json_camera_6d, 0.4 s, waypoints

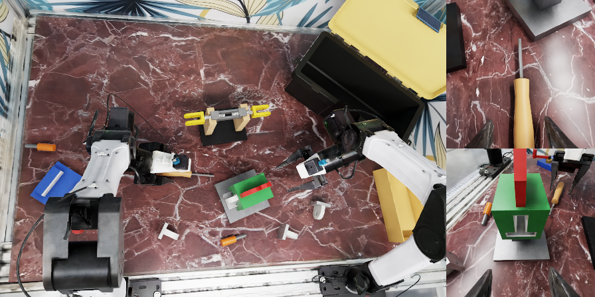R 160 75 810, -88 41 23, -38 -91 17, 59. L -138 56 831, 53 24 81, -8 97 -23, 55. Camera 857, 17 -24 -96
{"right": {"position": [0.160, 0.075, 0.810], "rotation": [-0.282, -0.057, -0.958, -0.380, -0.910, 0.166], "gripper": 0.059}, "left": {"position": [-0.138, 0.056, 0.831], "rotation": [0.845, -0.056, -0.532, -0.083, 0.969, -0.233], "gripper": 0.055}}

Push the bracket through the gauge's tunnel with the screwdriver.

{"right": {"position": [0.160, 0.074, 0.810], "rotation": [-0.281, -0.055, -0.958, -0.380, -0.910, 0.164], "gripper": 0.060}, "left": {"position": [-0.142, 0.059, 0.841], "rotation": [0.854, -0.074, -0.516, -0.069, 0.965, -0.252], "gripper": 0.055}}
